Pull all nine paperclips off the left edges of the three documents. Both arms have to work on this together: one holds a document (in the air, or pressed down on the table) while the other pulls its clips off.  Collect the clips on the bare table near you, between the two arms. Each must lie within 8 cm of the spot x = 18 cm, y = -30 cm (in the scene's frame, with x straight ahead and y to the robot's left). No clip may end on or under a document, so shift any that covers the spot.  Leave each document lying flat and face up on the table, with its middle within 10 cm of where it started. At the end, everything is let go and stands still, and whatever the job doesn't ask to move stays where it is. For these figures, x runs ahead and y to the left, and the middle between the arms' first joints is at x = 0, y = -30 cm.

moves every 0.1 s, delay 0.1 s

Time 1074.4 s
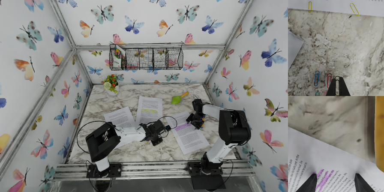C551 R594719352500600501571500430060 L527712325542589516539499408007

R500512490 L502518496502502496494
R500512490 L503513496502502497494
R500512490 L502512496
R500512490 L500511495500502500514
R500512490 L499510495499502501514
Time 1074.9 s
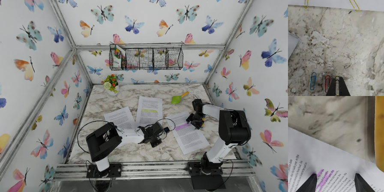C551 R594719352500600501571500430060 L528714325546587518538499408008

R500512490 L498511494499502501512
R500512490 L497512494
R500512490 L497511494
R500512490 L498507496
R500512490 L500501498
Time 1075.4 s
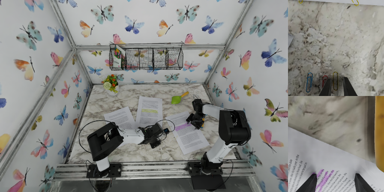C551 R594719352500600501571500430060 L527717324545588517537499407020

R500512490 L501499500
R500512490
R500512490
R500512490
R500512490
R500512490
R500512490
R500512490
R500512490
R500512490
R500512490
R500512490
R500512490 L504485505
R500512490 L509470510
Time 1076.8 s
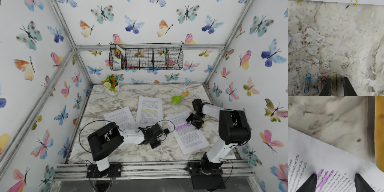C551 R594719352500600501571500430060 L527717324545588517537499407020

R500512490 L528467529500499500510
R500512490 L546470546501499499510
R500512490 L552486557500499500505
R500512490 L546504557498499504500
R500512490 L534511545497500505500
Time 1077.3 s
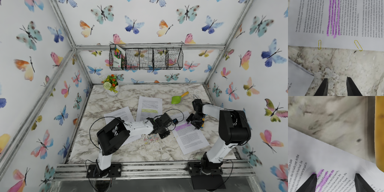C551 R594719352500600501571500430060 L546707341548586519537500407030

R500512490 L528507536498500504500
R500512490 L516506523498500503500
R500512490 L510507515498500502500
R500512490 L502512509498500502500
R500512490 L500516508
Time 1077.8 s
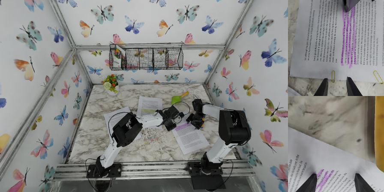C551 R594719352500600501571500430060 L555710350546587518537499407030

R500512490 L500515508
R500512490 L502514508
R500512490 L503510508
R500512490 L503507508
R500512490 L502506508
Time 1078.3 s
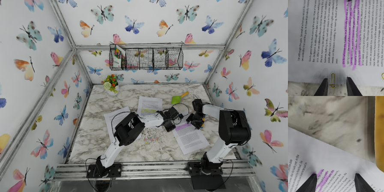C551 R594719352500600501571500430060 L554715351544588516536499407030

R500512490 L501508507
R500512490 L499512505
R500512490 L496515504
R500512490 L496513504
R500512490 L497510505
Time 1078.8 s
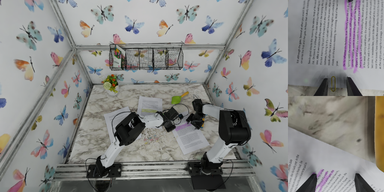C551 R594719352500600501571500430060 L554717351545588517536499407030

R500512490 L499507506
R500512490 L499506506
R500512490 L498506505
R500512490 L498506505
R500512490 L498506504
